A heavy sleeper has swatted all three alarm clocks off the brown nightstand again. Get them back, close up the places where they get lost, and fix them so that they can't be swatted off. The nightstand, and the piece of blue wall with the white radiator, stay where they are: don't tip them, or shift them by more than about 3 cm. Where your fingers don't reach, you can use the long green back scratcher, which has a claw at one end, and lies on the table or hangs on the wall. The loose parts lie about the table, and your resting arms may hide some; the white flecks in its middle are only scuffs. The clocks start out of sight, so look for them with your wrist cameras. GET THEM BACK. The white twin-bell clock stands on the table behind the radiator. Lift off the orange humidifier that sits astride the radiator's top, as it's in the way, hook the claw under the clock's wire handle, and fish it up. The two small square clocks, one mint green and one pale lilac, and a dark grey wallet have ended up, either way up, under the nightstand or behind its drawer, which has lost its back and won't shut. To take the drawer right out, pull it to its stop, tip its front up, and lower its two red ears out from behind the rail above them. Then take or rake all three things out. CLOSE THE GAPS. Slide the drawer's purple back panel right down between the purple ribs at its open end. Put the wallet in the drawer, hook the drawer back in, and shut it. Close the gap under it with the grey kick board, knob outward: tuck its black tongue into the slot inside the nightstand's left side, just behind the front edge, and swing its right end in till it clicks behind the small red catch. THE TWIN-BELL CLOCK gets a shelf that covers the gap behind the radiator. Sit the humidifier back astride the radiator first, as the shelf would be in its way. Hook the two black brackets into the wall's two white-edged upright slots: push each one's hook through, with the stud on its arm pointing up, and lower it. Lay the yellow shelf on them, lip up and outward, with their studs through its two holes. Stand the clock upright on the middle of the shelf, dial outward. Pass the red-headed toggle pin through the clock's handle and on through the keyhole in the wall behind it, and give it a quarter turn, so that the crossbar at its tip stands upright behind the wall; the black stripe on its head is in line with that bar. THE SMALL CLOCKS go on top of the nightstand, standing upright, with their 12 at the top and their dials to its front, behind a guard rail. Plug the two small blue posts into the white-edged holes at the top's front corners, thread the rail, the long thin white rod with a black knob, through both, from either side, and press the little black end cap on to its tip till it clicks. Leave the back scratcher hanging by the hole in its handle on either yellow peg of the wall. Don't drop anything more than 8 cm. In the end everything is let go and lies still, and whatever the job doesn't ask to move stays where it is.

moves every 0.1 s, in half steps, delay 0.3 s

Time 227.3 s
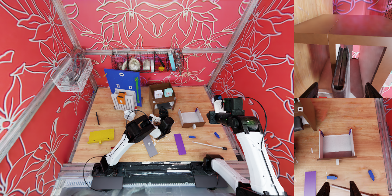C549 R590652344500576565600500500029 L527698388495508600497400508065

L516496503
L514498502
L514496502
L513496501
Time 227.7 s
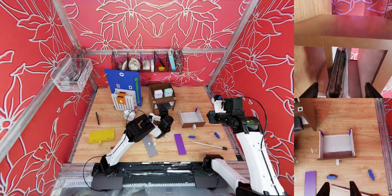C549 R590652344500576565600500500029 L527697390494508600495400507065

L510498502
L506500501
hold
hold
